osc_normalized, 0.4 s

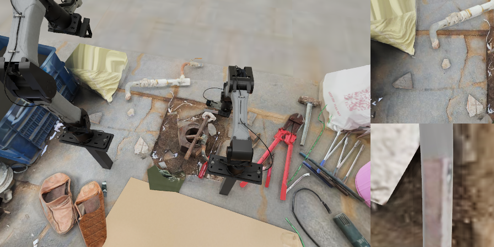R 444 -246 24, 19 4 -98, 98 -12 18, 18. L 280 355 617, 46 1 -89, -1 -100 -2, 92. Camera -349 -194 1192, 50 11 -86, 22 -98 0

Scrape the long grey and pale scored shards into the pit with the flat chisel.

[0.095, -0.137, 0.247, 0.099, -0.025, -0.166, 1.00, 0.000, 0.000, 0.000, 0.000, 0.000, 0.000, -1.00]
